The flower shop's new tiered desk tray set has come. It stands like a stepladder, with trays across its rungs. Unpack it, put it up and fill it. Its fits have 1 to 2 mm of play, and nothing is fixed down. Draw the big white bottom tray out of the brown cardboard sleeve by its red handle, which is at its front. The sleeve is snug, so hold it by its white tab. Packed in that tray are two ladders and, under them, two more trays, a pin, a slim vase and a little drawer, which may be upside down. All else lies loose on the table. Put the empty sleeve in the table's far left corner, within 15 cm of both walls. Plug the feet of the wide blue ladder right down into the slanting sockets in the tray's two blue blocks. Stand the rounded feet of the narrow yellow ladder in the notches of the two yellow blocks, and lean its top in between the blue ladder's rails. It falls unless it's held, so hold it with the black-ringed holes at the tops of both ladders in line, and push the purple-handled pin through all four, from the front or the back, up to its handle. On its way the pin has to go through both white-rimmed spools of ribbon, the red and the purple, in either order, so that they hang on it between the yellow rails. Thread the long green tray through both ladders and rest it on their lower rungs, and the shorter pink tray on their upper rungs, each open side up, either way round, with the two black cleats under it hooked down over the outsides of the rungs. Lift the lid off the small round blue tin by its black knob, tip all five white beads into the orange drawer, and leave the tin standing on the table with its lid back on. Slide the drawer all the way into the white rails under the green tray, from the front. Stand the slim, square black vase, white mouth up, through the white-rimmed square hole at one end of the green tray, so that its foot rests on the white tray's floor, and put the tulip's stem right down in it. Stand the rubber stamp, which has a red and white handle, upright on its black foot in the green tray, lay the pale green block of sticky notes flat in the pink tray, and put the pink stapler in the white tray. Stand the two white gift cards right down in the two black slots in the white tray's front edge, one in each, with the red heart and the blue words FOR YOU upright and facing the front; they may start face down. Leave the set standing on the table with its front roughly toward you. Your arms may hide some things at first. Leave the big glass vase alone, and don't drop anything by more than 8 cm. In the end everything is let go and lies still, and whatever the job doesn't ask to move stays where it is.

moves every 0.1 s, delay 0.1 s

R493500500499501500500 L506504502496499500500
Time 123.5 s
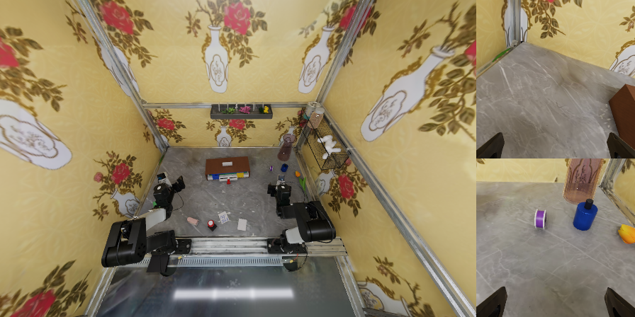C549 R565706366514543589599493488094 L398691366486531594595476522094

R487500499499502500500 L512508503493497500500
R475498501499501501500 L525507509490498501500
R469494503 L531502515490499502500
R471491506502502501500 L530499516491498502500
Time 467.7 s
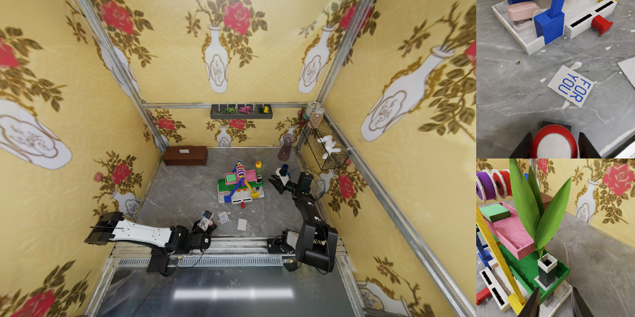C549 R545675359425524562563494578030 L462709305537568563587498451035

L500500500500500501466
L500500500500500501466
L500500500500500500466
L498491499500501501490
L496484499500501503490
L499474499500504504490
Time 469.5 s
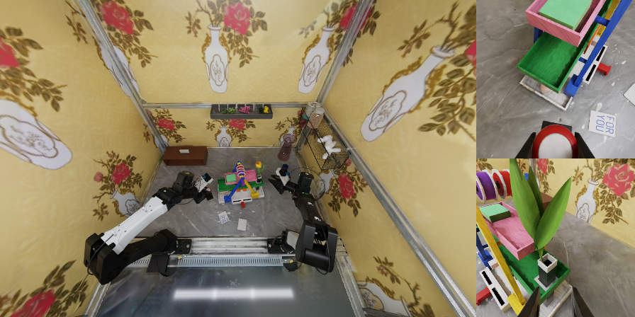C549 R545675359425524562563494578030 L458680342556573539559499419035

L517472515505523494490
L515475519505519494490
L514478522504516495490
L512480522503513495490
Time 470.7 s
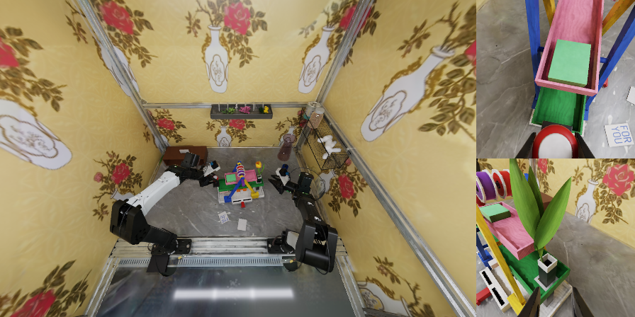C549 R545675359425524562563494578030 L468676355566571525536500407035

L516493504502502495490
L516494503502502496490
L516497502501502496490
L515497502501501497490
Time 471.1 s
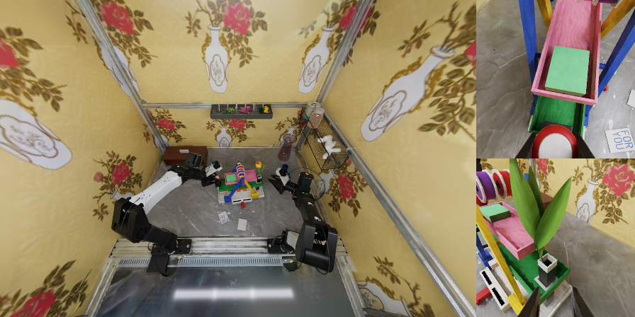C549 R545675359425524562563494578030 L471676356567570524534500406035

L512496502501501497490
L510496502501501497490
L508495502501500497490
L508495502501500497490
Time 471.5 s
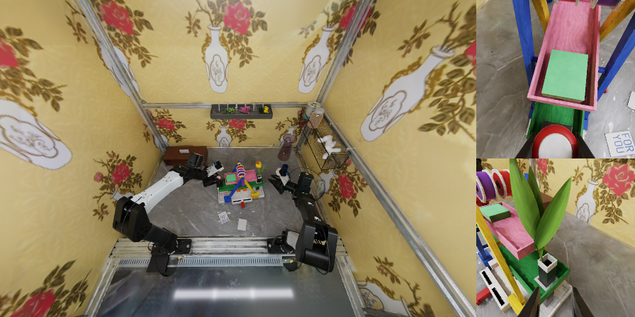C549 R545675359425524562563494578030 L471677356567570525534500406035

L507495501500501497490
L507495500500501497490
L506496500500501497490
L506495500500501497490
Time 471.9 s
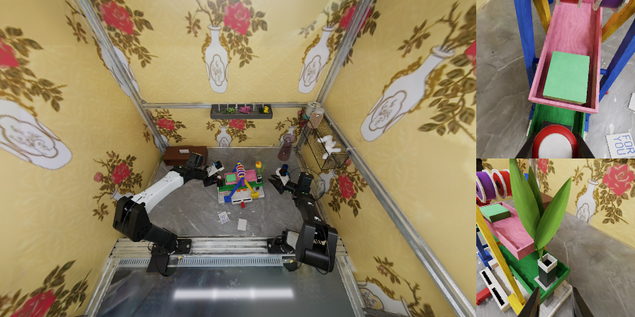C549 R545675359425524562563494578030 L472676356568569525535500406035

L504496500
L503497500
L502497500
L501497500
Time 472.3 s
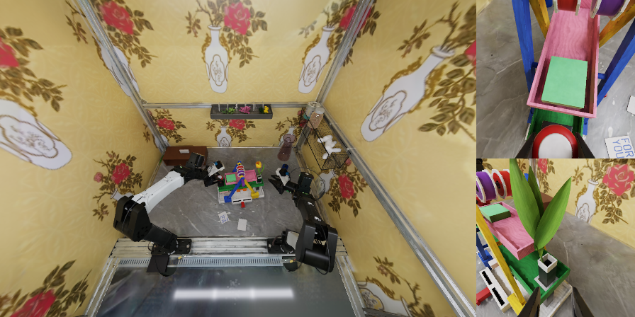C549 R545675359425524562563494578030 L473676356569568524534499406035

L500497500
L500497501
L500498501
hold
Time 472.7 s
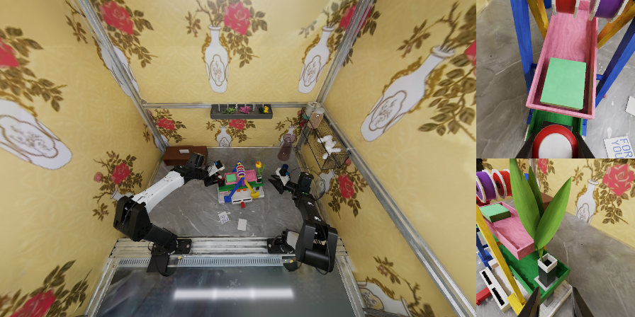C549 R545675359425524562563494578030 L473675356569568524534499406035

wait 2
L502501501501500500490
L505503502501501499490
L506505502
L506508502
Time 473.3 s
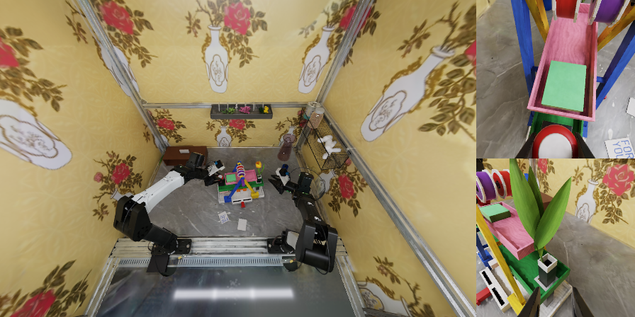C549 R545675359425524562563494578030 L474675357570567525533500406035

L504512501
L502514499
L500515498
L499516497
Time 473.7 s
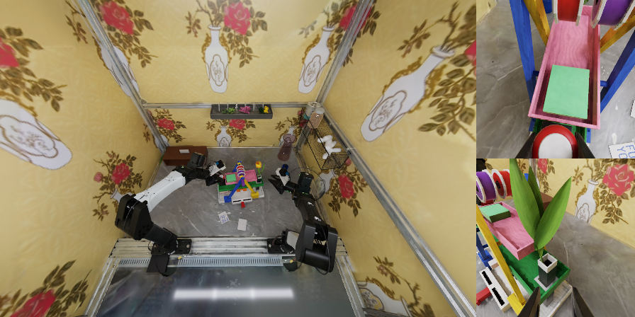C549 R545675359425524562563494578030 L475677358571566525533501406035

L500515498
L500514497
L499515497
L499516496
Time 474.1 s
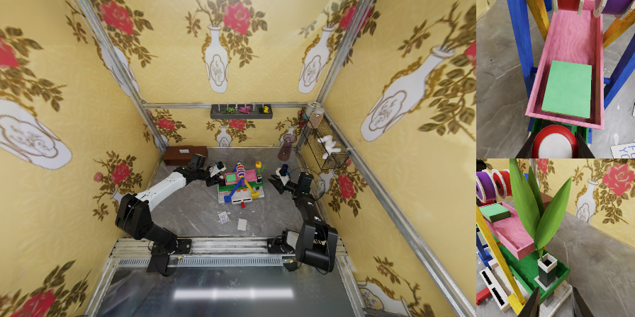C549 R545675359425524562563494578030 L475679358571566525533501406035

L499514496
L499511497
L500508497
L499509497
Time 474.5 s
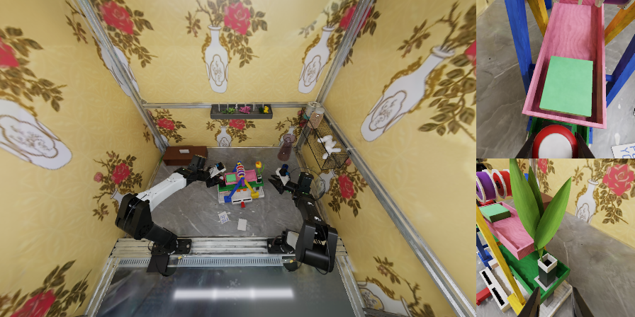C549 R545675359425524562563494578030 L475680358571566525533501406035

L499509497
L499509497
L499508497
L500505498
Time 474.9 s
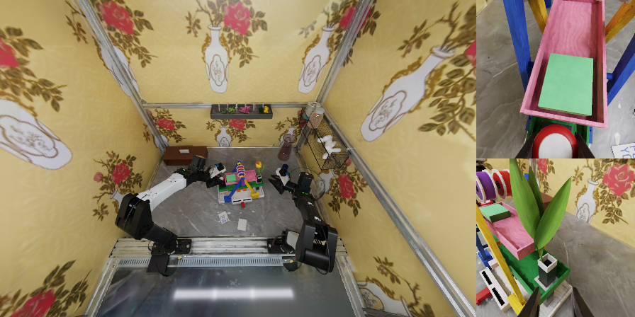C549 R545675359425524562563494578030 L475682357570567525533500406035

L500502499
hold
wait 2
L500500500500500500522
L500501500500500500522
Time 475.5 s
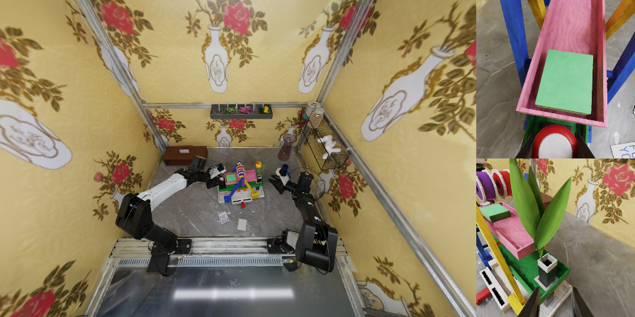C549 R545675359425524562563494578030 L475682357570567524533500406036

L500501500500500500520
hold
hold
hold
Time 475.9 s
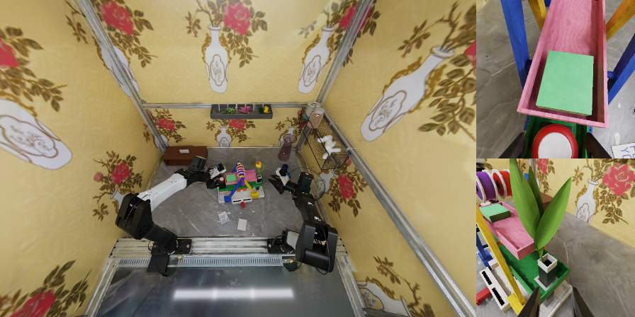C549 R545675359425524562563494578030 L475682357570567525533500406055

L493498496498501500500
L487494493497501501500
L480487491
L475478491500500501500
L475470494504500500500
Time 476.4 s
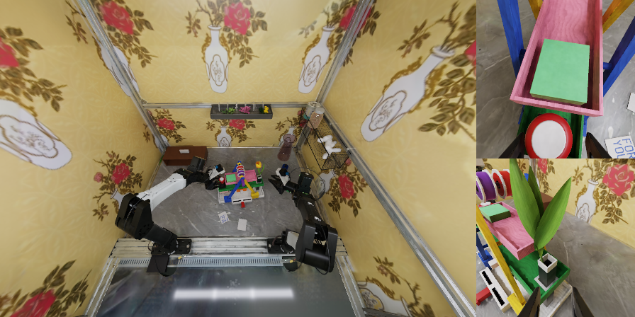C549 R545675359425524562563494578030 L470682354569569521534495406055

L479466495506501499500
L487473497505502499500
L493483497503502499500
L496490492503504504500
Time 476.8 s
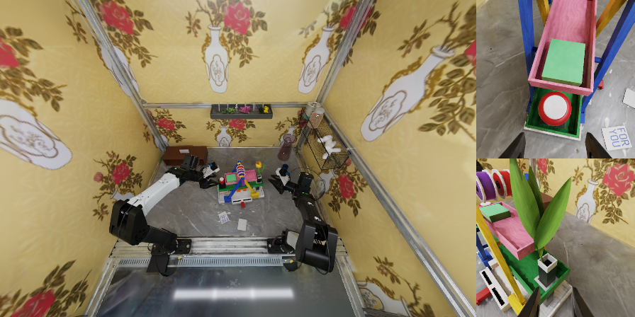C549 R545675359425524562563494578030 L467677354570567523534497406055

L497492487503507508500
L498489482505511512500
L499487479508513515500
L500489476509516518500
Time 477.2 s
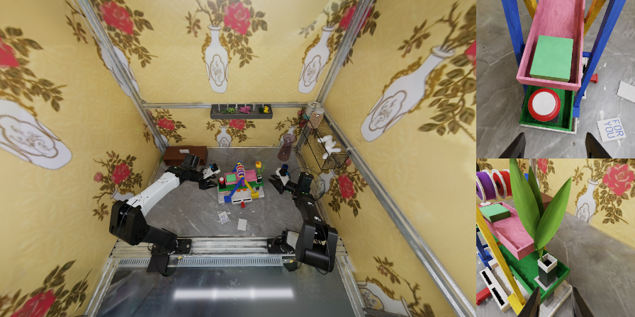C549 R545675359425524562563494578030 L468676350567572518526500403055

L498491474509517520500
L497493475510517521515
L497497476510518522515
L497505477509518522507
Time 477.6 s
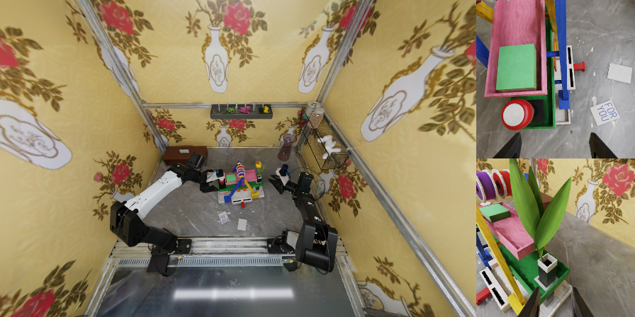C549 R545675359425524562563494578030 L471674342557581512506511401070

L497509480508518522500
L497515483508518522500
L497518485508518522500
L498519486509519521500
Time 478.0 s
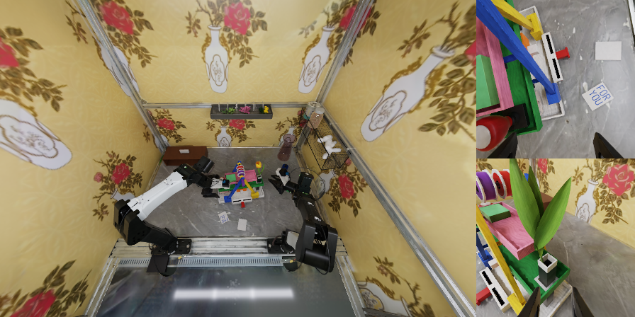C549 R545675359425524562563494578030 L474678335543590507484516403070

L498519487509519521500
L498519488510520520500
L497520489509520520500
L496521490509520520500
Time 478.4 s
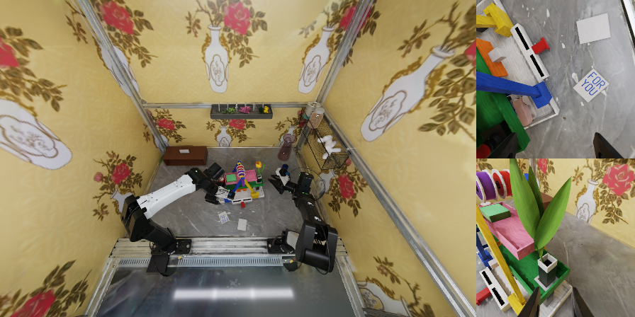C549 R545675359425524562563494578030 L476685329529596506462518409070

L495524489509520520500
L494525489509520520500
L493527488509521520500
L493528490510521519500
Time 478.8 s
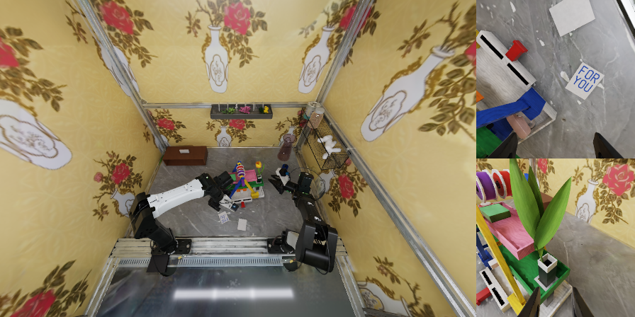C549 R545675359425524562563494578030 L478693324514599508441515421070

L494529491510521519500
L493528491510521518500
L493525493510520516500
L492518496508516513500
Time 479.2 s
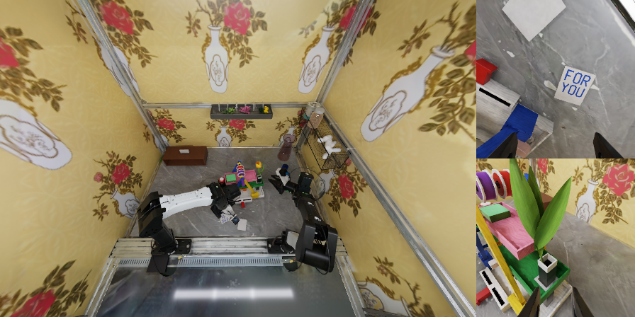C549 R545675359425524562563494578030 L479703319502599514424510436070

L492514498507513511500
L492511499506511510500
L491511498505510510500
L491510498504509509500
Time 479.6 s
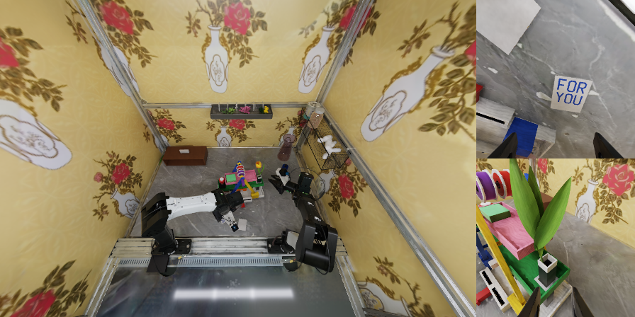C549 R545675359425524562563494578030 L479708317497598518416508446070

L491508499504508508500
L491507499504507508500
L491507498503507508500
L490507498503506508500
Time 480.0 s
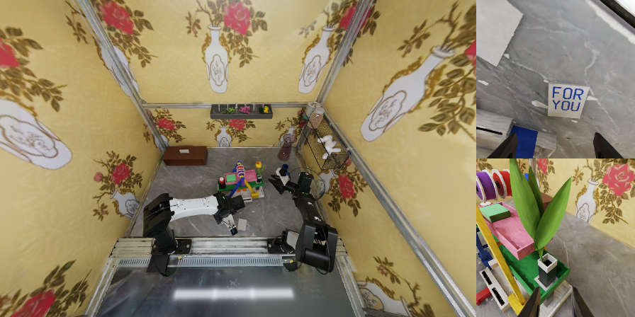C549 R545675359425524562563494578030 L479710316496598520413506451070

L489506499503505508500
L490503500502504507500
L491501502502503506500
L491500502502502506500
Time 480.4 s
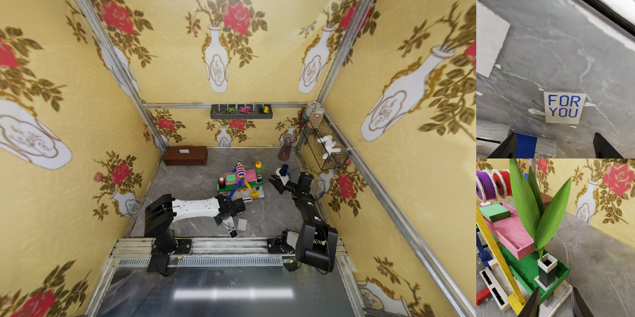C549 R545675359425524562563494578030 L479712315494598521412505454070

L490500502502502505500
L490499502502502505500
L490499502501502505500
L492498502501502505500
L493499501501501504500
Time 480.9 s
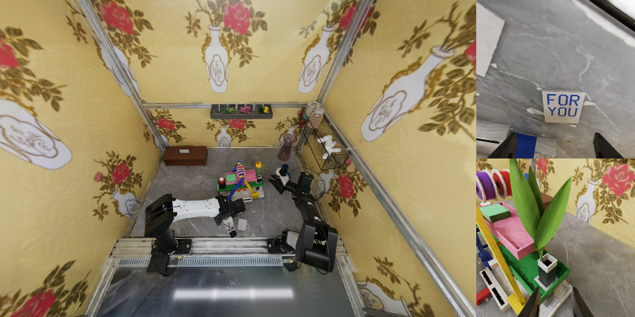C549 R545675359425524562563494578030 L478712315492597522411503455070

L495499501
L498499500
hold
hold
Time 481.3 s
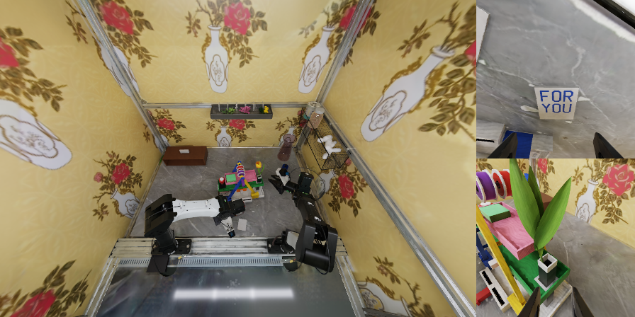C549 R545675359425524562563494578030 L476712315490597523411501455070

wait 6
L502506503500500498500
L503512506501499497500
L502518505
L499522503
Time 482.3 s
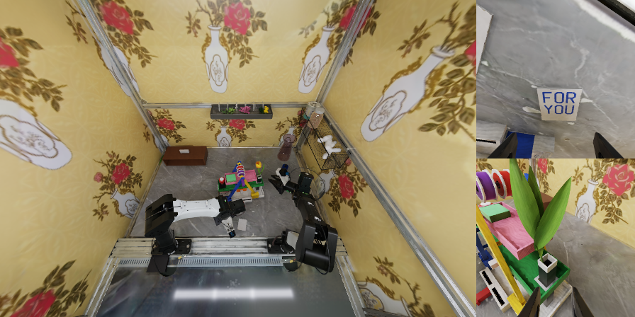C549 R545675359425524562563494578030 L477715316491597524410503456070

L498521502500500500500
L499517503
L500511503
L498510502
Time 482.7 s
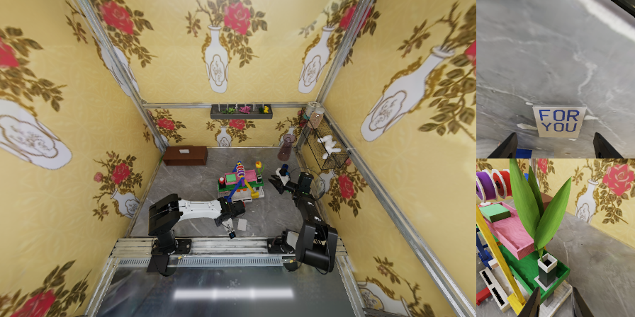C549 R545675359425524562563494578030 L477719316491597524410502456070

L496510501500499500500
L495512501
L494513501499499501500
L495512501
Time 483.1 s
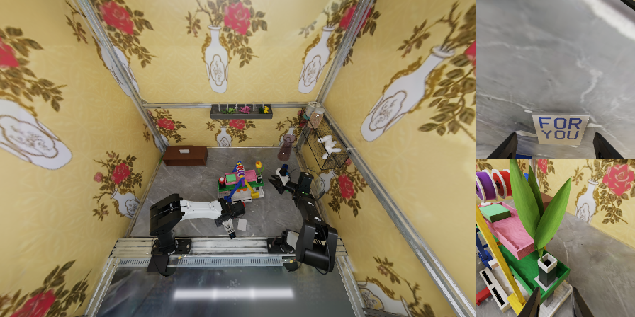C549 R545675359425524562563494578030 L477721316491597524410502456070

L495509501
L496506501
L496504502
L496504502
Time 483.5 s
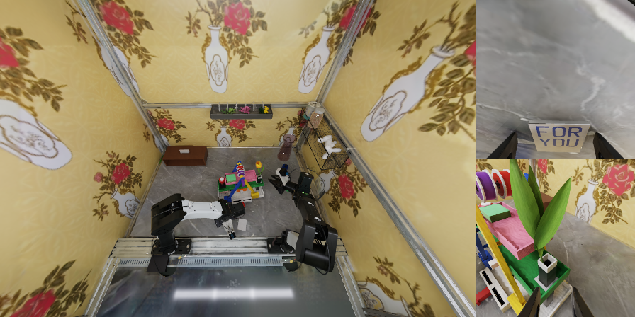C549 R545675359425524562563494578030 L477722316491597524410502456070

L495504501
L495504501
L496503501
L498502501
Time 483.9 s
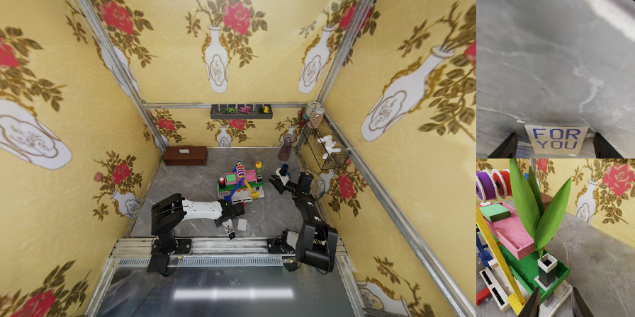C549 R545675359425524562563494578030 L476723316490597523411502455070

hold
hold
hold
hold
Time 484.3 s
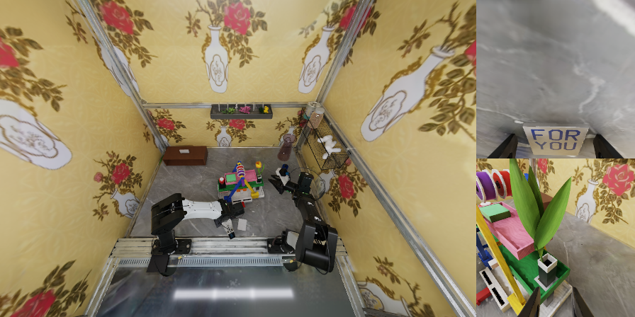C549 R545675359425524562563494578030 L476723316490597523411502455070

L500500500500500501460
L499500500500500501460
L500500500500500500460
L501500500500500500460
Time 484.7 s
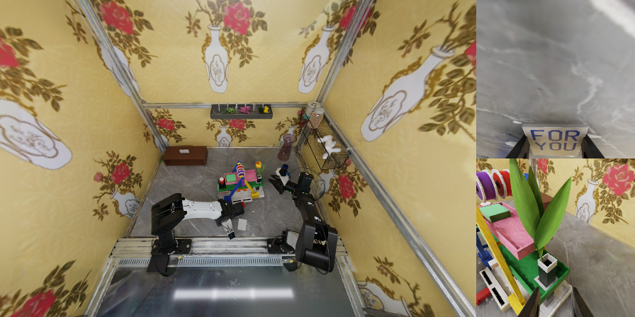C549 R545675359425524562563494578030 L476723316490597523411501455047

L501500500500500500460
L500500500500500500460
L498493499
L496486498501500498490
L497475499
L499465499501500497490
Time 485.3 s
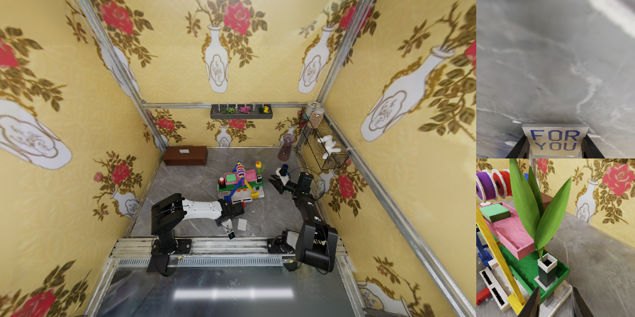C549 R545675359425524562563494578030 L475722316490597523411502455047

L503463501502499495490
L507465503502497493490
L507474503503493491490
L507480504503489488490
